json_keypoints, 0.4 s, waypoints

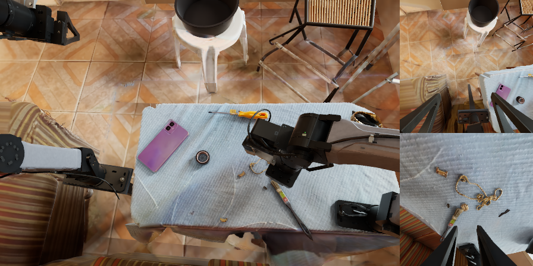R 79 -138 69, -1 -3 -100, 92 -40 0, 35. L 276 436 304, 47 -3 -88, -4 -100 1, 92. Camera -84 -1 715, 35 14 -93, 16 -98 -9
{"right": {"points": [79.8, -134.7, 188.8, 53.6, -126.8, 68.8, 104.0, -149.0, 69.0]}, "left": {"points": [219.9, 439.2, 410.4, 273.9, 380.2, 304.9, 278.3, 492.1, 304.0]}}

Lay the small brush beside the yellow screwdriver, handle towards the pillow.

{"right": {"points": [36.5, -164.2, 184.9, 17.9, -146.6, 64.6, 57.0, -184.1, 65.2]}, "left": {"points": [219.7, 439.2, 410.5, 273.8, 380.0, 305.0, 278.2, 491.9, 304.0]}}
